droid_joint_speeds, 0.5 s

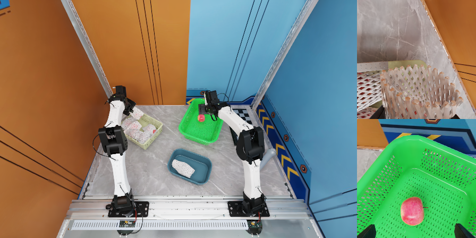R joints 19 124 113 -34 9 10, 566 -135 158, 69 8 -72, 10 -99 -1, 82. L joints 9 136 134 -54 3 -52, 589 388 139, 55 3 -83, 73 -51 46, 56. Camera -135 50 879, 65 0 -76, 0 -100 0

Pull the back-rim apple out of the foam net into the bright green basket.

[0.00, 0.00, 0.00, 0.00, 0.00, 0.00, 0.18, -0.01, 0.08, 0.01, -0.02, 0.02, -0.01, 0.84]
